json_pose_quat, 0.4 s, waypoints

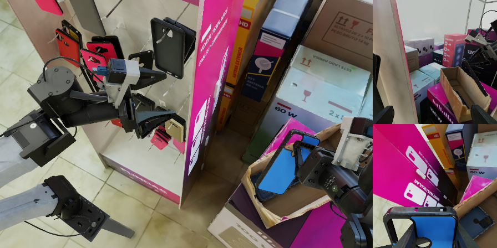R 367 -131 278, 60 57 -56, 40 -82 -40, 45. L 284 157 347, 71 -70 -2, -70 -71 1, 88. Camera 65 -33 809, 37 24 -90, 54 -84 0
{"right": {"position": [0.367, -0.131, 0.278], "rotation": [0.277, -0.877, -0.110, -0.377], "gripper": 0.045}, "left": {"position": [0.284, 0.157, 0.347], "rotation": [0.272, 0.661, -0.267, 0.647], "gripper": 0.088}}

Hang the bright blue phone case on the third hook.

{"right": {"position": [0.318, -0.076, 0.320], "rotation": [0.400, -0.742, -0.290, -0.453], "gripper": 0.041}, "left": {"position": [0.266, 0.114, 0.353], "rotation": [0.422, 0.574, -0.419, 0.563]}}
